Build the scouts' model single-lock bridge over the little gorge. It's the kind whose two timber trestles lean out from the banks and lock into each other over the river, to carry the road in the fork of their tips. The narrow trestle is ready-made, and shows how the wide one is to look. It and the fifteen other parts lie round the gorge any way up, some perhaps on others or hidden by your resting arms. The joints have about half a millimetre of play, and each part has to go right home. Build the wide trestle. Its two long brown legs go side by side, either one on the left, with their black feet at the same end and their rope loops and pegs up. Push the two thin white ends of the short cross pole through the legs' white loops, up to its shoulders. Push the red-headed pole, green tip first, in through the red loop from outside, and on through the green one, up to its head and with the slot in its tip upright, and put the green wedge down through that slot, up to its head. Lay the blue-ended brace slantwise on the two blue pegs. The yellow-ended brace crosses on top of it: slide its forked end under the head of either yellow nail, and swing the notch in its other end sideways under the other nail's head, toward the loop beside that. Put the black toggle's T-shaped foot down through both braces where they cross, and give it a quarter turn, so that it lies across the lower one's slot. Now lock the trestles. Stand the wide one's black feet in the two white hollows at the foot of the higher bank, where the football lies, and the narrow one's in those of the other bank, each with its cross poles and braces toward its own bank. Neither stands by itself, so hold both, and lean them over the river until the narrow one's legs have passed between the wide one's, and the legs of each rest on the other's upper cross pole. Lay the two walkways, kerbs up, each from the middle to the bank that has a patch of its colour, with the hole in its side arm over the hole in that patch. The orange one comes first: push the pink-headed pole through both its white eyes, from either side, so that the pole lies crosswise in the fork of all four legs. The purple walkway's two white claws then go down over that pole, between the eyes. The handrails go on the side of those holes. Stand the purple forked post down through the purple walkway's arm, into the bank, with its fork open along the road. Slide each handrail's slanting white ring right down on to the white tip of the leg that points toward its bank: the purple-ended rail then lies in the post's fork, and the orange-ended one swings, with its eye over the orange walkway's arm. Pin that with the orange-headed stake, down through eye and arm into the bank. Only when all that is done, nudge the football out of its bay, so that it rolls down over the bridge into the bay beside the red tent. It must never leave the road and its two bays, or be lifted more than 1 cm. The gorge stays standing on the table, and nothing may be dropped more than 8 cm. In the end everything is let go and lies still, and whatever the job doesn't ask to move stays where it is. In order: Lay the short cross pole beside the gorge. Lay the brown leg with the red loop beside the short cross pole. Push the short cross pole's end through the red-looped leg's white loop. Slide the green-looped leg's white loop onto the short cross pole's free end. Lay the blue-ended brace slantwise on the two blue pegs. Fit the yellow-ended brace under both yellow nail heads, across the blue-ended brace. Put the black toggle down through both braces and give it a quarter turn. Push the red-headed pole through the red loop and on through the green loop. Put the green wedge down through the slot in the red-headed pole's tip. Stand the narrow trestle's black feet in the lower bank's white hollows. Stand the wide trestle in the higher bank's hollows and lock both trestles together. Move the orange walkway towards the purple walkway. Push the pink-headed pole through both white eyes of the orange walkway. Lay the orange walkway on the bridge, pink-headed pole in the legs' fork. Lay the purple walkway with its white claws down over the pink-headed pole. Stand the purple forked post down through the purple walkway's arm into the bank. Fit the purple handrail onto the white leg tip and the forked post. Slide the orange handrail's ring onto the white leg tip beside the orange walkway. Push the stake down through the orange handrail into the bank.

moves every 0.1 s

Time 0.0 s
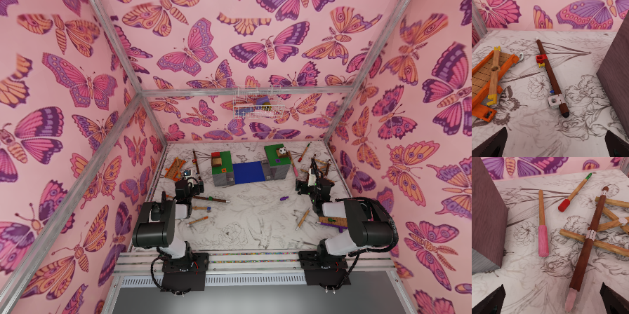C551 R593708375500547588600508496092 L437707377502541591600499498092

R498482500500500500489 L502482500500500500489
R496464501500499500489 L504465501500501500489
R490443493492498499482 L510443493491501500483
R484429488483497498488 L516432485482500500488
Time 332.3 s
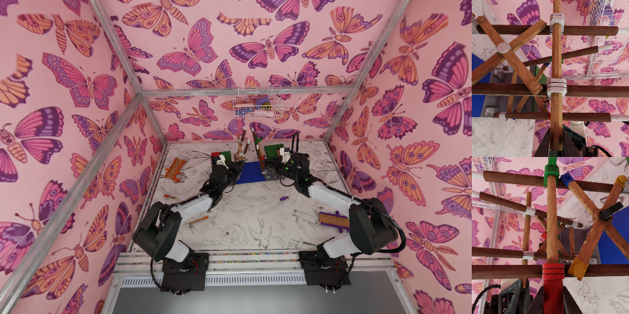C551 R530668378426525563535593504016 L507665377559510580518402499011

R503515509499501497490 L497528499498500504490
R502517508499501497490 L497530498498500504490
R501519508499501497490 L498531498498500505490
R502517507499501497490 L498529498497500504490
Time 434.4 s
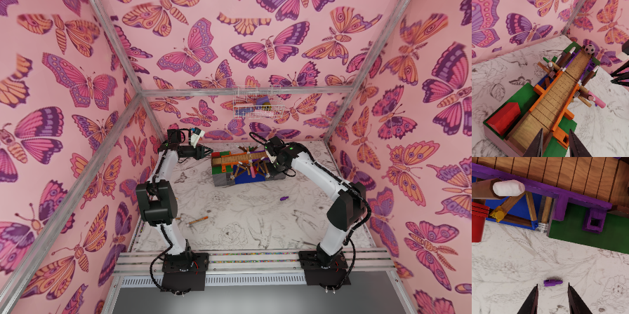C551 R547678370505592538590479537029 L465664390583539539554453430023

R516516453487462477507 L461533457459469502500
R516521456485461476505 L462537456458468502500
R515523460485460477500 L463539454458466501495
R514523462484459478500 L463539453459465501495
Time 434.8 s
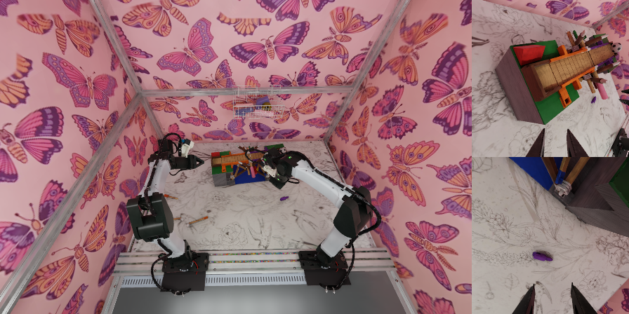C551 R551686358514595528565470570034 L454672377570556545570435471019

R514526466483459478500 L464539452460464501500
R513529470482459479500 L465538451461464502500
R513530474481459479500 L466539450461463502500
R512530478481459480500 L467540448461462502500
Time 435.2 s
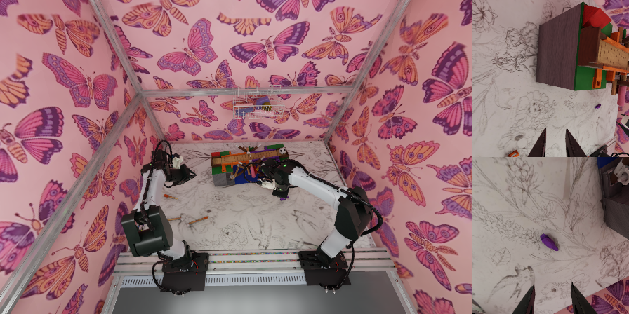C551 R554694349522595521528474592034 L445680364554572544573434519017

R510532485481460481500 L467540447462460503500
R509536491480461482500 L468540445463459503500
R507536502482466484500 L468538445464459504500
R506533510484470487500 L468538445465458505500
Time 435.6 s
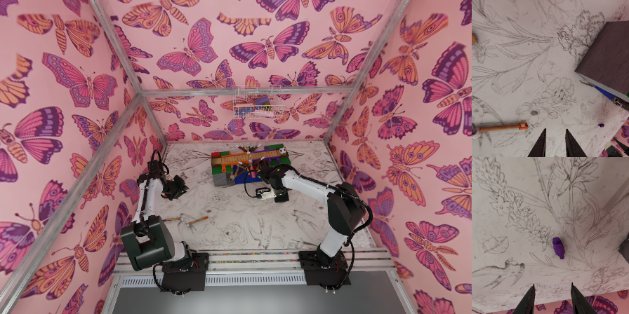C551 R555703348531594515491487599034 L436690350536586536558449563017

R505529511486475489500 L468537446466457506500
R504526510488479491500 L469537445466457507500
R504517506491486493500 L469538448467457508500
R503509503493491495500 L469539450467458508500
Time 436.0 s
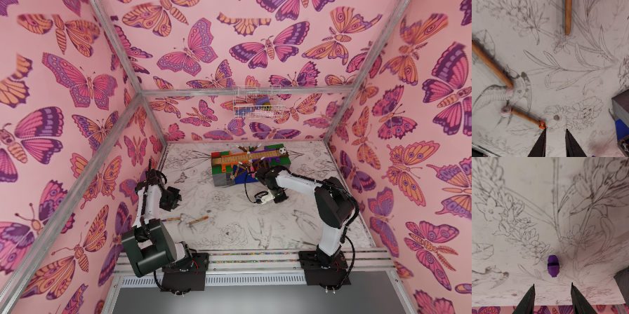C551 R555711351534593514473496596034 L427699338519596522528473592017

R504503500495495497500 L471537457470461509500
R504501499496496497500 L472535463473465509500
R505502499496497497500 L476531472478472508500
R505502498496498497500 L477528479482476508500
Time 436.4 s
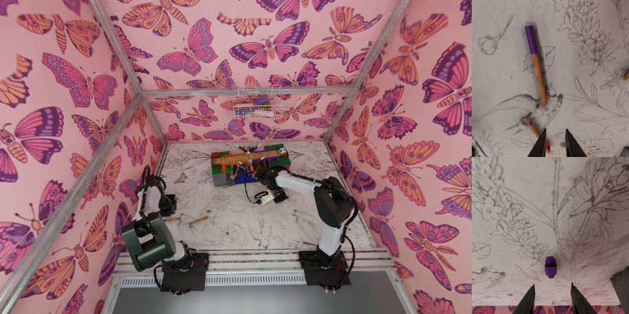C551 R555711352534593514470496595034 L419708331508599508499492600017

R505502498496499497500 L484520484487484506500
R504501497496499498500 L491514486490490504500
R504500496497499498500 L496510486491494502500
R503499497 L498509485491496501500
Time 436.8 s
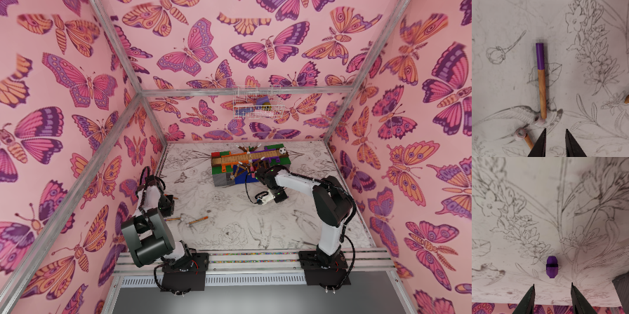C551 R555711352536593512469500595034 L416710331504600506490495599017

R501500498 L499509485491497500500
L499509485491497500500
L500508486492498499500
L501505489494499499500
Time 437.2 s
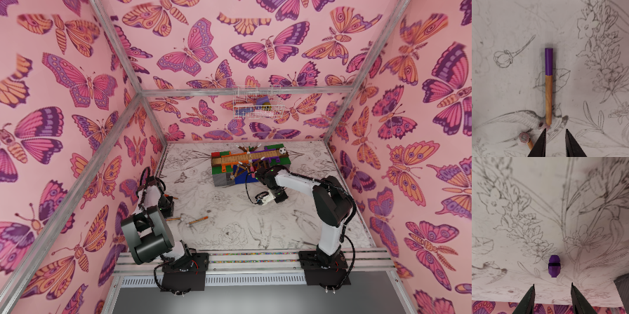C551 R556711351536592511469501595034 L415712329503600501488499599017

L501502493496500499500
L502500496
L501500498
L501499499
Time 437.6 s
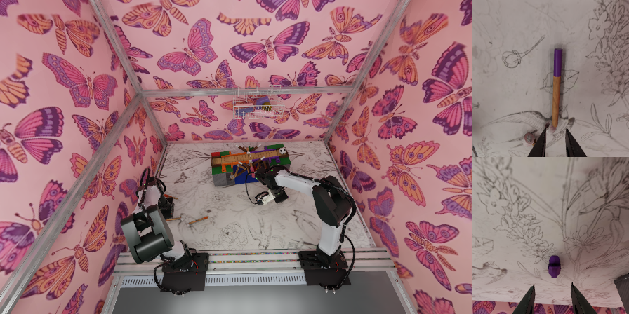C551 R556711351537592511469501595034 L416712328504600498488502599017

hold
hold
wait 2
R503506501 L500506501
R507512502500501499500 L500513500500500498500
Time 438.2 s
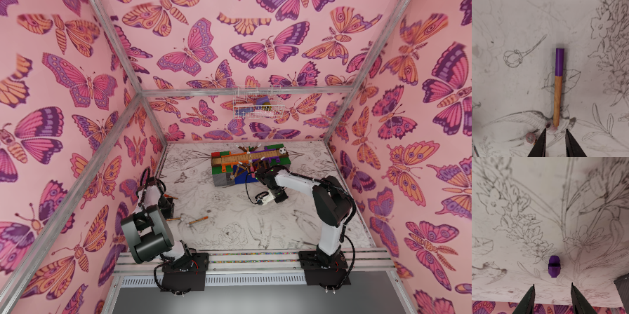C551 R556712352536592511469500595034 L416713327504600497488503599017

R509517503 L500520500501501497500
R511520502 L500522500501501497500
R510519501 L500519503503502498500
R506513501 L500512506504502499500
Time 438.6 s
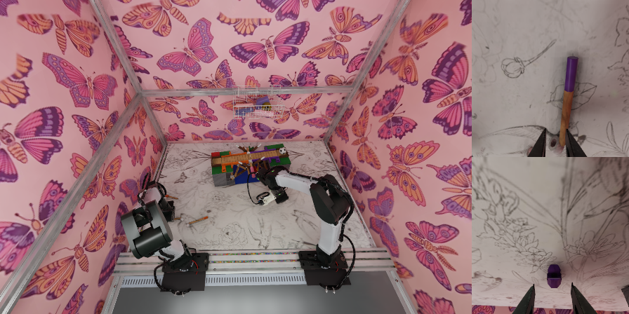C551 R558716353537592510471501596034 L416719325506600495487506599017

R505512501501498500500 L500510507504502499500
R505511501 L501509507504502499500
R506512500 L502511505503502499500
R506511501 L503511504502502499500
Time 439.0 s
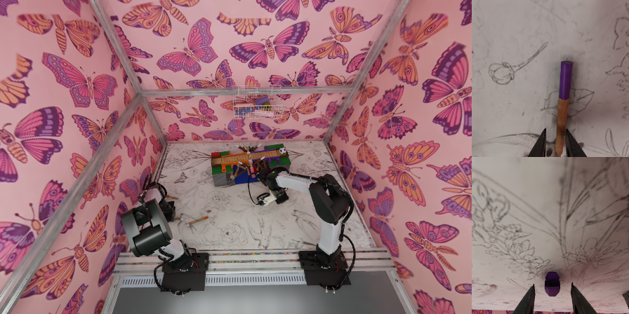C551 R559718353536592511470500595034 L415721326506600496488504599017

R505510500 L503509504
R505510499 L502509504
R505510500 L500508504503501500500
R505508499 L501507503503501500500
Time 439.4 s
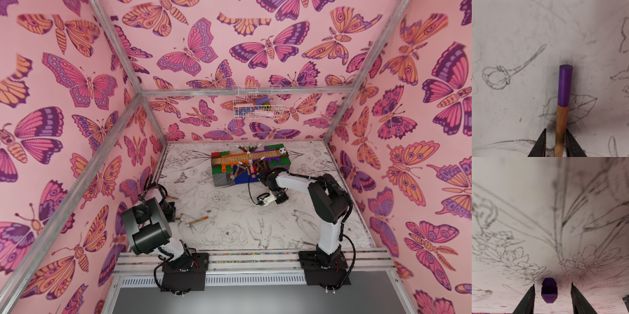C551 R559720354536593512470499595034 L415723326506600496488505599017

R505507498 L502506502
R504506497 L502506502
R504505497 L502506502
R504505497 L502506502
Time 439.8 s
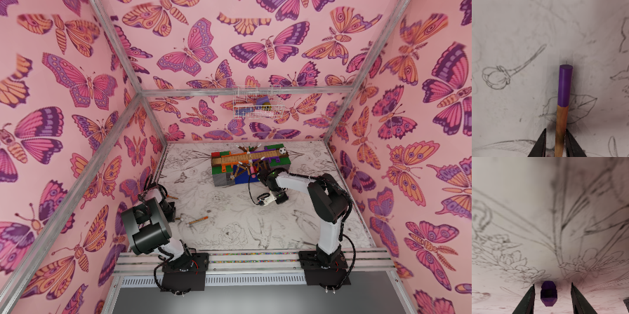C551 R559720354536592512470500595034 L415723326506600496488505599017

R504504497 L503506502
R503502499 L503506503
R502502499 L503506502
R501502498 L502506502
